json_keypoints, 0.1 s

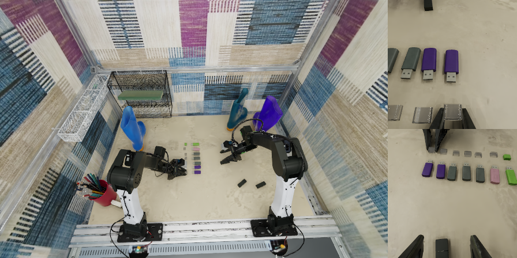R 356 -120 67, -5 82 -57, 100 8 2, 50. L 289 108 13, 0 -84 -54, -100 0 1, 17. Camera -120 53 896, 64 -1 -77, -3 -100 -1
{"right": {"points": [362.3, -217.9, 136.1, 320.9, -122.8, 66.3, 390.7, -116.9, 68.0]}, "left": {"points": [288.9, 208.3, 77.9, 269.9, 107.5, 13.0, 307.1, 107.6, 12.6]}}

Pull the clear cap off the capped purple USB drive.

{"right": {"points": [365.3, -248.2, 129.4, 314.2, -154.6, 64.2, 383.4, -143.7, 63.1]}, "left": {"points": [288.8, 211.6, 80.2, 277.3, 108.7, 18.6, 299.4, 108.8, 18.3]}}
